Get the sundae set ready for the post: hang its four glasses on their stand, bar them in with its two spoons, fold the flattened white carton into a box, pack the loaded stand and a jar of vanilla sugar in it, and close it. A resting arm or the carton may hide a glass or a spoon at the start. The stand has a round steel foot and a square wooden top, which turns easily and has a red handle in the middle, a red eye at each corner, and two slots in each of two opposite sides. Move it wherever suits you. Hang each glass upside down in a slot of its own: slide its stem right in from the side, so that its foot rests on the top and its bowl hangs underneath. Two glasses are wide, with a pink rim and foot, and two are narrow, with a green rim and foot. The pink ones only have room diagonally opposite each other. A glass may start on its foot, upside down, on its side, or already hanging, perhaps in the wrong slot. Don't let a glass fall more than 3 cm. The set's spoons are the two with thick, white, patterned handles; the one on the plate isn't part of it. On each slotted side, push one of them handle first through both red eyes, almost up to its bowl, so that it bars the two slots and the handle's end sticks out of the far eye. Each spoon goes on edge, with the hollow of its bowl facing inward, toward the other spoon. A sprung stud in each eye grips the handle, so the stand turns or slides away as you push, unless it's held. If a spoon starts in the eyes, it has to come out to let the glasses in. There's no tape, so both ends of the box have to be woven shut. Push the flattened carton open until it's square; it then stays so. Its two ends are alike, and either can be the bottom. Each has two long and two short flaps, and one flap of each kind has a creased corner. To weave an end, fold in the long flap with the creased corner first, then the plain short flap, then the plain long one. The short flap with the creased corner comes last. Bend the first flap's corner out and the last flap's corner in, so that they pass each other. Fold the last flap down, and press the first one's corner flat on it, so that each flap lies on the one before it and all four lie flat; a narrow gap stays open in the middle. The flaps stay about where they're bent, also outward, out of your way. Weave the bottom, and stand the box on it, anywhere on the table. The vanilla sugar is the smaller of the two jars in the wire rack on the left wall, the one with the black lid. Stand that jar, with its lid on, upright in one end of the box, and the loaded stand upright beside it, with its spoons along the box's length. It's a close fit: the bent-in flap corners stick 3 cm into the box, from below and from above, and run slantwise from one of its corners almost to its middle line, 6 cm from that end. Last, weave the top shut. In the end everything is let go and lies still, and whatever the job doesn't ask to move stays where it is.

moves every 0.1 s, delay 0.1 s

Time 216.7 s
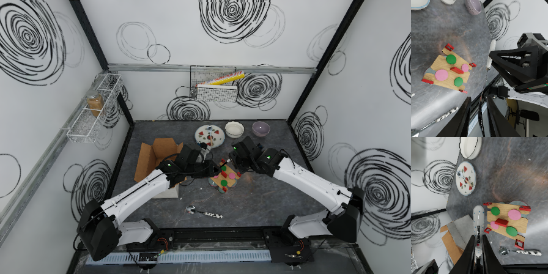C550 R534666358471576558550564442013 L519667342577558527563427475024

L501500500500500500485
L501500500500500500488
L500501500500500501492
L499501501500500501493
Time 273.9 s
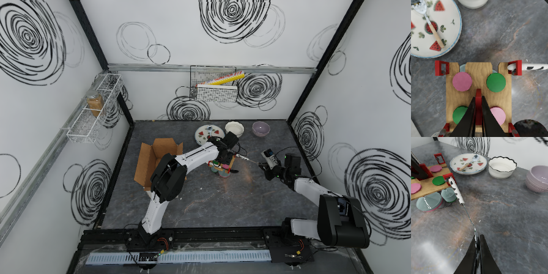C550 R576701370451560563580502560006 L528698377515591540592502461008

R471494517503500502495 L502500500
R472495516503501502495 L502500500
R473496515
R475498514
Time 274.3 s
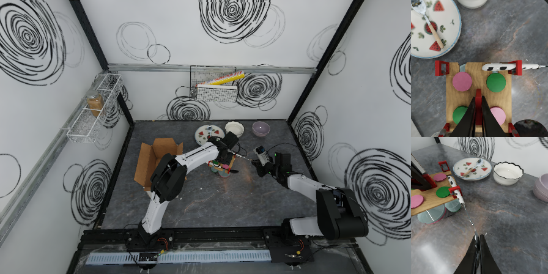C550 R566700374450559564579501561006 L528698377516591539592502460008

R476498514
R485499510
R494500507
R499500504
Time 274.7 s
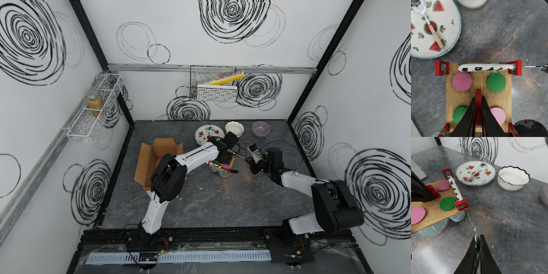C550 R560699377450558564579501561006 L528698377516591539592502460008

R500500503
R500500503
R500501502
R500501502
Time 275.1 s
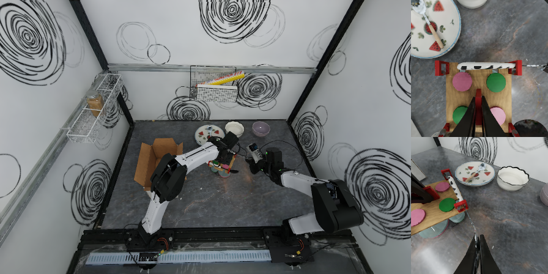C550 R560699377450558564580501560006 L528698377516591539592502460008

hold
hold
hold
hold
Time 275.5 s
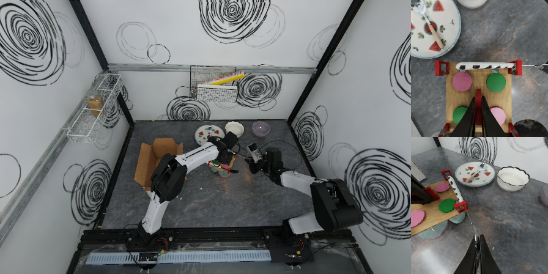C550 R560699378450558565580501560006 L528698377516591539592502460008

R498500502
R494500502
R492501503
R491500504
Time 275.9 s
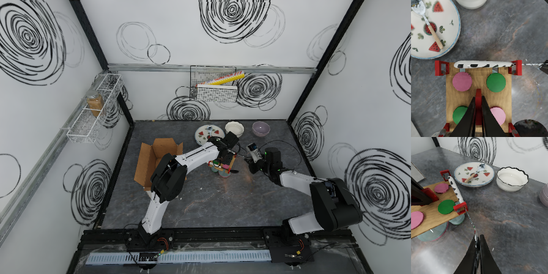C550 R559700378451558565580501560006 L529698377516590540591502459008

R491499505
R491498505
R490498504
R490499504500500501495
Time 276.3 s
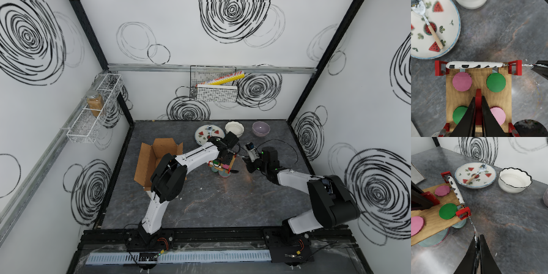C550 R556700380451558565580501560006 L529698377516590540591502459008

R489499504
R488499505
R487498506
R487497506
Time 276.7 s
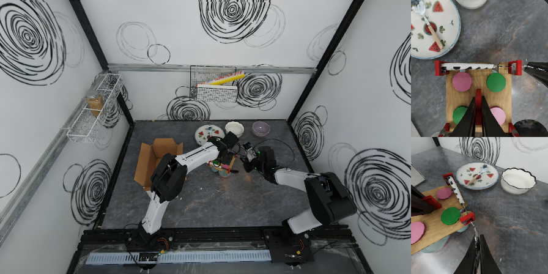C550 R553701380451558565580501560006 L528698377516590540592501460008

R486496507
R486494507
R489495506
R492495504 L502499497
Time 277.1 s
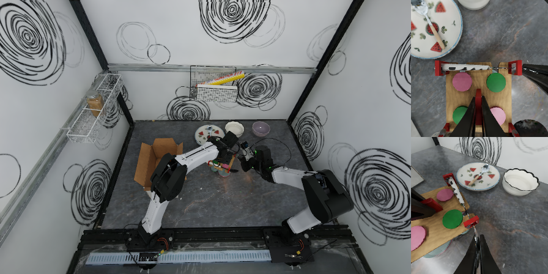C550 R550701382452559565581500559006 L528698378515590540592502461008

R494495503 L503499496
R494495502 L503499495
R494495502 L503500496
R494495502 L503499496
R494495502 L503500496
R494495502 L503500496
R494496502 L503500496
R495496502 L503500496
R495496502 L503500496
R495496502 L502500496
R495496502 L502500496
R495496502 L502500497
R495496502 L502500497
R495496502 L502500497
R495496502 L502500497
R495496502 L502500497
R495496502 L502500497
R495496502 L502500497
R495496502501499502525 L502500497
R495496502501499502525 L502500497
R495496502501499502518 L501500498
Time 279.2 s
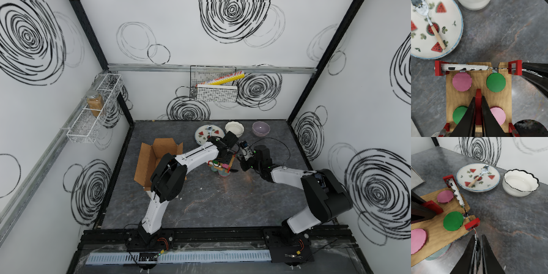C550 R550700383453558566582500558028 L528698377515590541592503461008

R494498499500497502500
R494498499500497501500
R495498499501497501500
R501491491501497501500
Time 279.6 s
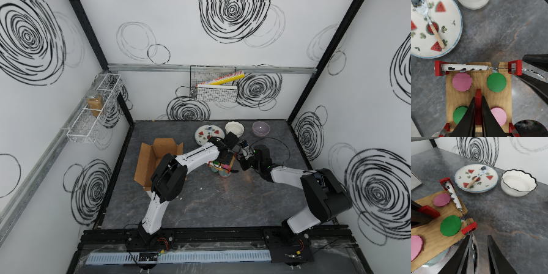C550 R550700383453558566582501557029 L528698377515590541592503461008

R507484482501497501500
R514476472501497501500
R521470463501497501500
R531478461495502497500 L496500504
R539496457487506492500 L490500509501495500492
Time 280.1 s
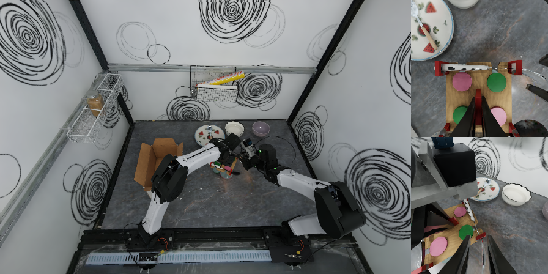C550 R550683377445548569579501562029 L532698375519590538589501455008

R545509454476511487500 L487500510501494500492
R548510452470515484500 L489500508501494500492
R547507456470517483500 L489489508501494501492
R547511458471517483500 L490478507501495502492
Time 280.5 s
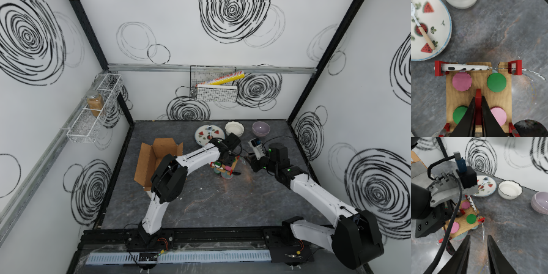C550 R557675367452559565582504557029 L532698375520590538590499456008

R547519456470517484500 L490465506502496502492
R548520455470517484500 L493451508504497502492
R551511452470519483500 L497436513509502500492
R553503449470520482500 L499425518514505498492
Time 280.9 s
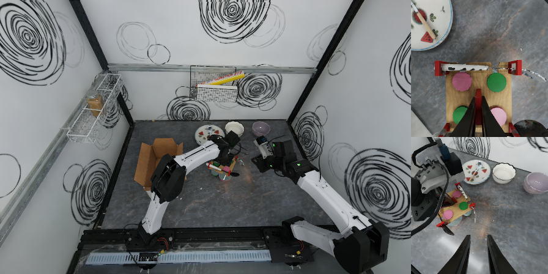C550 R565672360465575556588507546029 L528693371516594530590499456008

R549503451473518483500 L496422518517512498492
R546510454474516484500 L491421516519518500492
R538519461478512486500 L487418513521522501492
R531521469482509489500 L487410512524525499492
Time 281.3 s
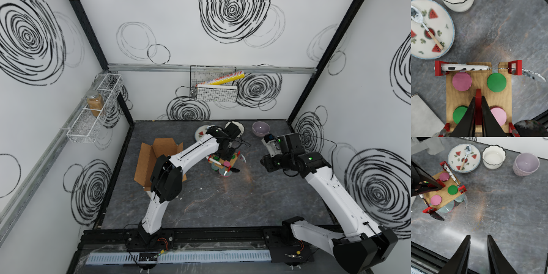C550 R572667353477585548594505535029 L528682372519594529583501444008

R525519475487507491500 L488403512526526497492
R522515480490506492500 L489399511527527496492
R521513483492506492500 L486402511527528496492
R520512484492505492500 L483408508526529497492
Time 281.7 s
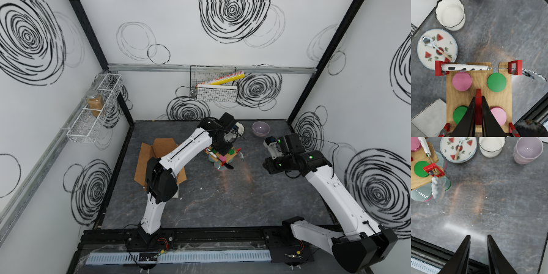C550 R574669350480588543594505532029 L525665373528590533565507425008

R517511485493504493500 L473419504524530500492
R512509487494503495500 L465427500522531501492
R507507490496501497500 L455437495521533503492
R504505494 L448444492520535504492
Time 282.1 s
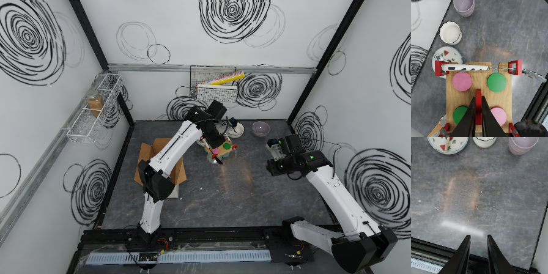C550 R578671347487591540596501529029 L516654372534589529542513410008

R501504497 L445449490520534504492
R500503499 L445454490520532503492
R499502500 L446459491520525501492
L447465492519520500492
